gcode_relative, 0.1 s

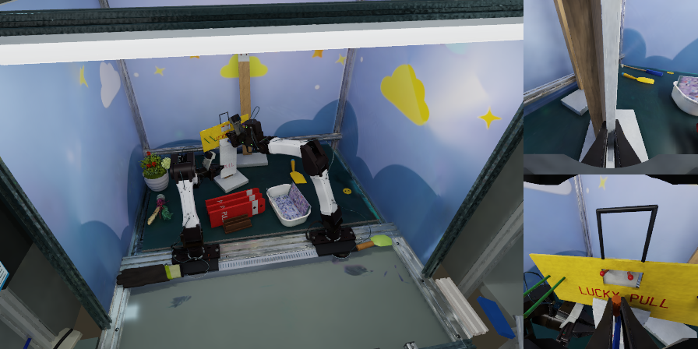R 460 110 315, 77 62 -16, 63 -78 0, 12. L 455 165 124, 48 -87 -10, -88 -48 -1, 9. Camera -795 143 1051, 77 -12 -62, -15 -99 0

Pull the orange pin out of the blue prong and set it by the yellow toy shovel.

T1 G91 G1 X2.1 Y1.9 Z0.6 A0.0 B0.0 C0.0 S0.0
T2 G91 G1 X-0.2 Y0.0 Z-0.4 A0.1 B-0.1 C0.0 S0.0
